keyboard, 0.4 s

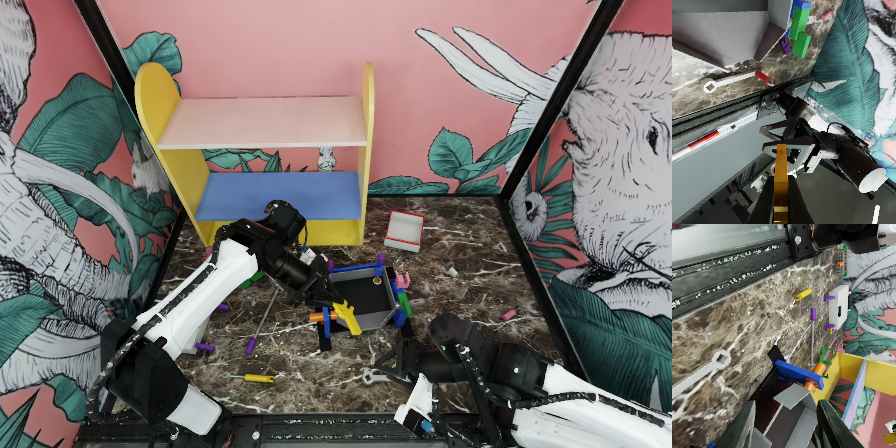R 100 706 205, -77 63 12, -59 -77 25, 42. L -1 625 315, 77 58 -26, 64 -72 28, 8. Camera 878, 0 77 64, 100 0 0

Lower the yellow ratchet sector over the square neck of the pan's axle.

R> a3 r5 w6 k10 e14 j3 z2 L> w1 x8
